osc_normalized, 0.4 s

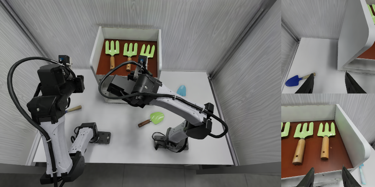R 215 -40 386, 92 -12 -37, -12 -99 2, 43. L 172 252 370, 81 10 -58, 12 -99 0, 49. Camera -183 -45 904, 49 2 -87, 7 -100 2

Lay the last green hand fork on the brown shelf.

[0.003, -0.001, 0.001, 0.000, 0.000, 0.000, 0.02, 0.000, 0.000, 0.000, 0.000, 0.000, 0.000, -0.10]
